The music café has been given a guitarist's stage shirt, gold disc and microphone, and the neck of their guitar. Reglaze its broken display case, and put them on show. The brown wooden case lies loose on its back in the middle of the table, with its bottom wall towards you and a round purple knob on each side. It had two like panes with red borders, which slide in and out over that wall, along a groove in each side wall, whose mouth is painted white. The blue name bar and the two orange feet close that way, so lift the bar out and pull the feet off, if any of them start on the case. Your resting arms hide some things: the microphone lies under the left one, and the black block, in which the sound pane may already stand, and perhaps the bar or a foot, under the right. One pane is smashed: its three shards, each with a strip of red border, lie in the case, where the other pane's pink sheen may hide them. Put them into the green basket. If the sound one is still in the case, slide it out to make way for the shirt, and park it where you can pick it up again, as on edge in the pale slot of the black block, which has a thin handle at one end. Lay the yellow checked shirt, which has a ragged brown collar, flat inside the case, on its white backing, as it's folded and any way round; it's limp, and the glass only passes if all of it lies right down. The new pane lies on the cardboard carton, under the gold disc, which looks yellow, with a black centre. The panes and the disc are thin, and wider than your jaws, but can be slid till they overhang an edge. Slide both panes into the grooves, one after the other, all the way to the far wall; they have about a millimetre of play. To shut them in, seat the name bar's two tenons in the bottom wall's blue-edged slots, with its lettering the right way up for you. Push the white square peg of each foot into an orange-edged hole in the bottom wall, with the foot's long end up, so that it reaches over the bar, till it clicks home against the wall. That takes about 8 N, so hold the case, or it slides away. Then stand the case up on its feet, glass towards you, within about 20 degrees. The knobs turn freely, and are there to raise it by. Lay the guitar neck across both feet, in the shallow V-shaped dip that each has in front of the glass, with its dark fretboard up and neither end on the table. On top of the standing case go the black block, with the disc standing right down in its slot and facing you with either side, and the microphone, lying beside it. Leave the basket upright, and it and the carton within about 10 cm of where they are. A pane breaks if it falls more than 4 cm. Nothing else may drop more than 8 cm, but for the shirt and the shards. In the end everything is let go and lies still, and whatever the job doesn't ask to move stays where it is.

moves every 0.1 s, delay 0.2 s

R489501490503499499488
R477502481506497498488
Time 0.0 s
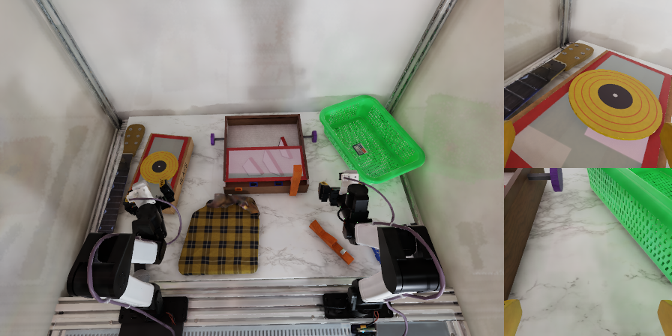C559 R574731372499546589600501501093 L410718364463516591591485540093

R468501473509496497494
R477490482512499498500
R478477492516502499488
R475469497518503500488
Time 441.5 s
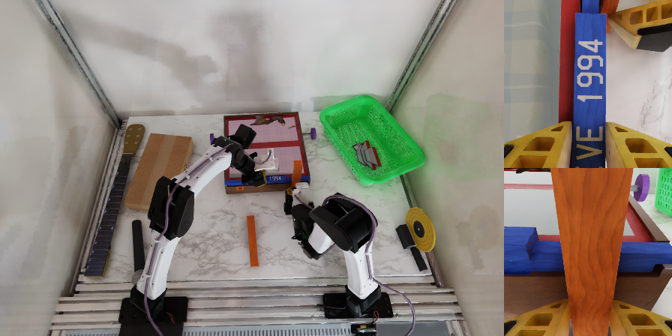C559 R538739371498524597600496503025 L510729374557582500505497400020

R500471520511503508490 L499509452481506504490
R500477516509502506490 L499507463486505503490
R499481513507502505490 L500505471489504502490
R500484511506502505490 L500505475491503502490
R500488508504501504490 L499504481493503502490
R499490506503501503490 L499503485495502501490
R499492505503501503490 L499502488496502501490
R499494504502500502490 L499501491497502501490
R499496502 L498501493498501501490
R499498501501500502490 L498501496499501500490
R499499499500500501490 L498500499500501500490
R499501498 L498499501501500500490
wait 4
R499492504503500503490 L499501484494502501490
R500484508506501505490 L498503470487503502490
R499484509506501505490 L497503470487503502490
R499478512509501506490 L497504462483504503490
R500472516511502508490 L497505452479504503490
R500471516511502508490 L497505452479504503490
R500467519513502509490 L497506445476505504490
R500464521514503509490 L497506439473506504490
R500461523515503510490 L497506435471506504490
R500459524516503510490 L497507431470506505490
R500457526517503511490 L497508429469507505490
R500455527517504511490 L498508426468507505490
R500455527517504511490 L498508426468507505490
R500455527517504511490 L497508426468507505490
R500455527517504511490 L497508426468507505490
R500455527517504511490 L497508426468507505490
R500455527517503511490 L497508426468507505490
R500456527517503511490 L497508426468507505490
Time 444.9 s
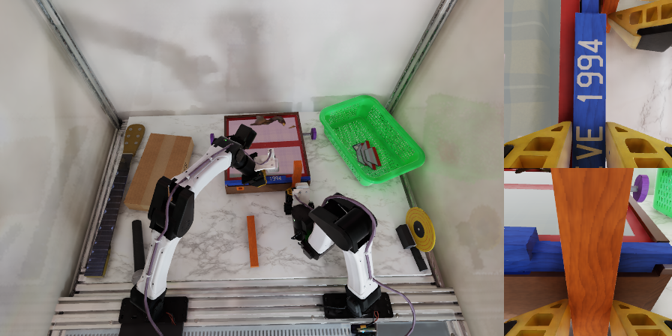C559 R538739371498523597600496503025 L510729374556583501505497400020

R500455527517503511490 L497508426468507505490
R500455527517503511490 L497508426468507505490
R500456527517503511490 L497508426468507505490
R500456527517503511490 L497508426468507505490
R500456527517503512490 L497508426468507505490
R500456527517503512490 L497508426468507505490
R500456527517503511490 L497508426468507505490
R500500500500500500490 L500500500500500500490
hold
L501500497
L500501495
R500494505502500502490 L500503485493502501490
R499490508504500503490 L499504475489503502490
R498490508504500503490 L499504475489503502490
R498487512505500504490 L499505468486503502490
R498484515506501505490 L499506462484504503490
R498483515507501505490 L499506461484504503490
R497481517507501506490 L499507457482505503490
R497479519508501507490 L499507453480505504490
R497478521509501507490 L499507450479505504490
R497477522509501508490 L498508447478506504490
R497475524510501508490 L499509445477506504490
R497473526510502508490 L499509442476506505490
R497471528511502509490 L499510439475507505490
R497471528511502509490 L499510438474507505490
R497471527511502509490 L499510437474507505490
R496471525511501509490 L498510437473507505490
R496471525511501509490 L498510436473507505490
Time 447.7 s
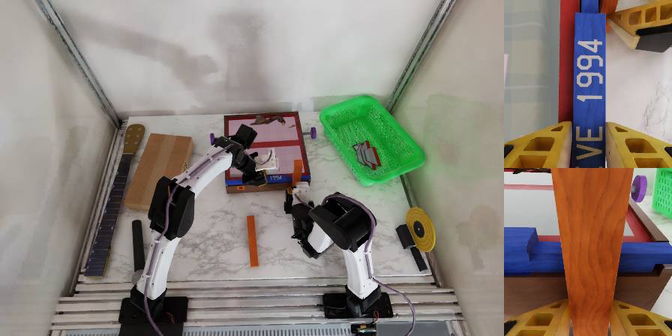C559 R538739372499523597600496502025 L511729374556583502506499400020

R496471524511501509490 L498510436473507505490
R496471524511501509490 L498510436473507505490
R496471524511501509490 L498510436473507505490
R496471524511501509490 L498510436473507505490
R496471524511501509490 L498510436473507505490
R496471524511501509490 L498510436473507505490
R496471524511501509490 L498510436473507504490
R496471524511501509490 L498510436473507504490
R496471524511501509490 L498510436473507505490
R492471525510499509490 L496513435472507506490
R489472526510498510490 L495514434472507507490
R488472527510497510490 L494515434471507507490
R486472527510496511490 L493517433471507508490
R483472528510495511490 L492518432470507508490
R482471529510494512490 L492520431469507508490
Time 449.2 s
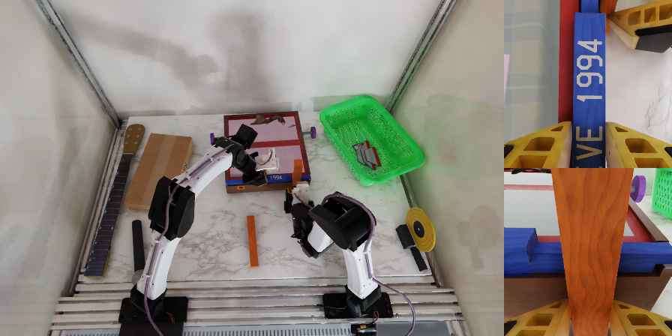C559 R538739373499523597600496502025 L511729375556583503506499400020

R482471528510494512490 L492520430469507508490
R482471526510494512490 L492520429469507508490
R482471525510494512490 L492520428468507508490
R482471525510494512490 L492520428468507508490
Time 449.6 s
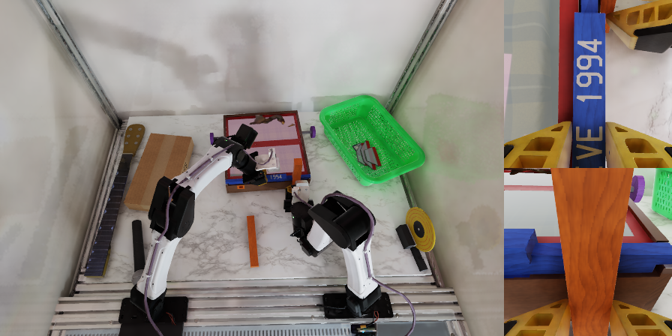C559 R538739374500523597600496501025 L511729375556583504506501400020

R482471525510494512490 L492520428468507508490
R482471525510494512490 L492520428468507508490
R482471525510494512490 L492520428468507508490
R482471525510494512490 L492520428468507508490
R482471524510494512490 L492520428468507508490
R482471524510494512490 L492520428468507508490
R482471524510494512490 L492520428468507508490
R482471524510494512490 L492520428468507508490
R482471524510494512490 L492520428468507508490
R500500500500500500490 L500500500500500500490
hold
L501501497
L500501496
L500502495
R499499502 L500502495
R499499502500500500520 L500502496
R500499502500500500520 L500502496
R500500499499500500514 L500502496
R495506494496497500500 L500501496
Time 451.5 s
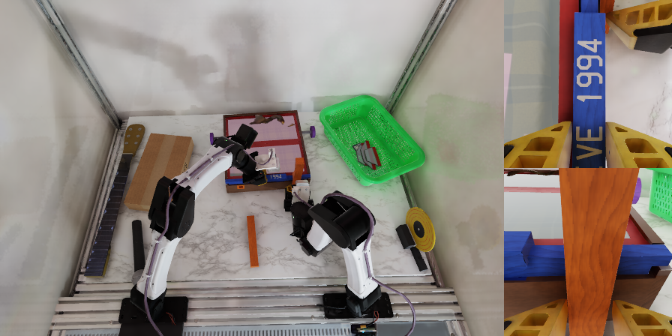C559 R539738374503521598600495498037 L511729375555583504506501400020

R495506479493496499500 L500501496
R496504465491495498500 L500501496
R498505461490496498500 L500501496
R494516468483492498500 L500501496
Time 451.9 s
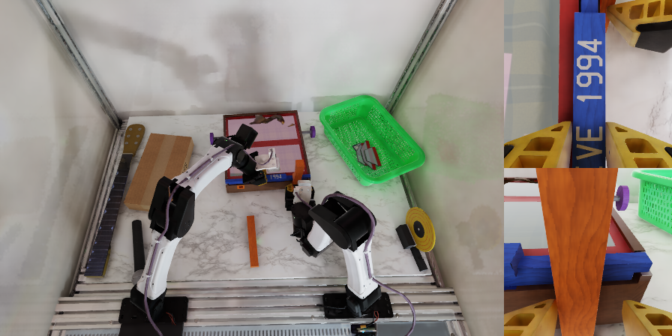C559 R541735371505519598600495496044 L511729375555583504506501400020

R488531474476488497500 L500501496
R487540477468486498500 L500501497
R484546477463484500500 L501501497
R483550474459484501500 L501501497
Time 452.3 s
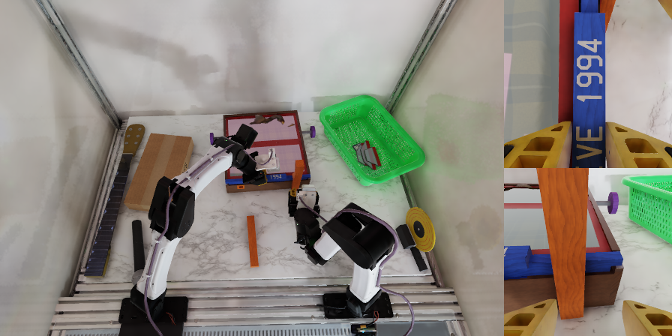C559 R542730365505524597600495496044 L511729375555583504506501400020

R482550471457485503500 L500501497
R481547464456487503500 L500501497
R481544457455488504500 L501501497
R481540450455489504500 L500501498
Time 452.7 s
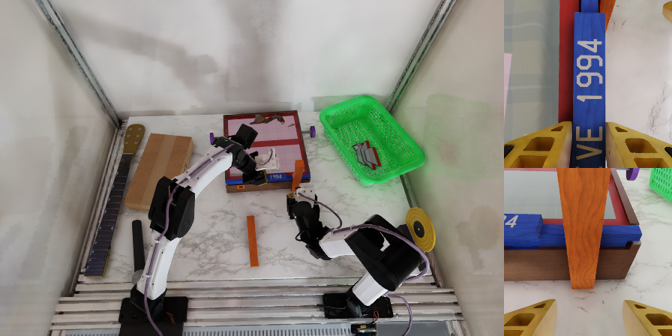C559 R539735362497547588600497505044 L511729375555583504506501400020

R481536444454490504500 L500501498
R480530439454492503500 L500501498
R479525434454492502500 L500501498
R479518430454493501500 L500501498
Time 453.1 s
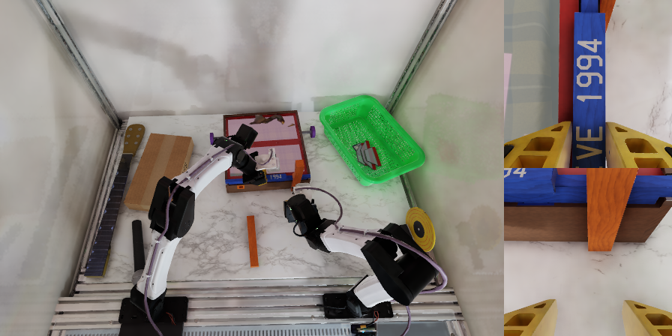C559 R536738357492567574600500510044 L511729375555583504506501400020

R482513427453495500500 L500501498
R483507424453497498500 L500501498
R483503422453498497500 L500501498
R484502420452499495500 L500501498
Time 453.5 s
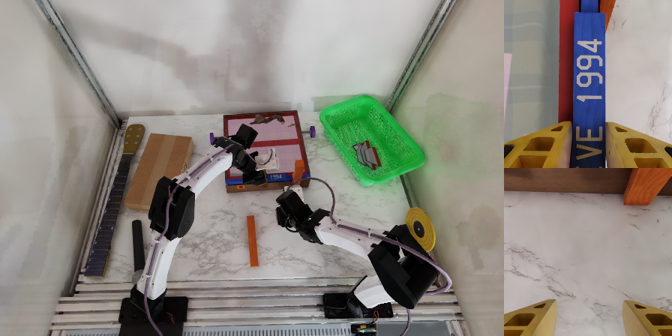C559 R529738347488584553599505514044 L511729375555583504506501400020

R487503419451500492500 L500501498
R496507428457501491500 L500501498
R497502429458502490500 L500501498
R495497429458504489500 L500500498
